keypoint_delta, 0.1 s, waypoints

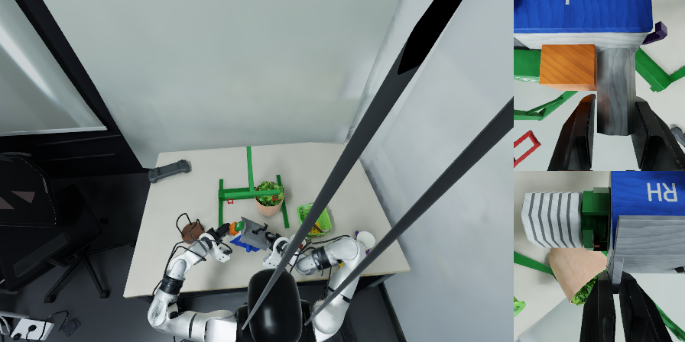R 37 855 368, -44 60 67, -77 -64 6, 5. L -124 809 376, 46 46 76, -64 76 -8, 24. Camera 1023, -1 78 62, 100 1 0

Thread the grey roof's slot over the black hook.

R501499499506507499489493500 L499501500517481502486517498
